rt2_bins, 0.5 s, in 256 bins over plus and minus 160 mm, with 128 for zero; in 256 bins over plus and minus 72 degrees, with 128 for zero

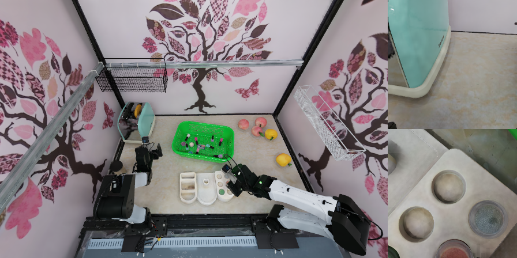R 180 -121 62, 37 34 -87, 68 -73 1, 36. L 392 323 118, 94 9 -32, 10 -100 0, 94. Camera -132 65 887, 64 0 -76, -1 -100 -1

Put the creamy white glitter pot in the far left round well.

0 140 143 174 127 129 141 159 128 128 128 128 128 128 0
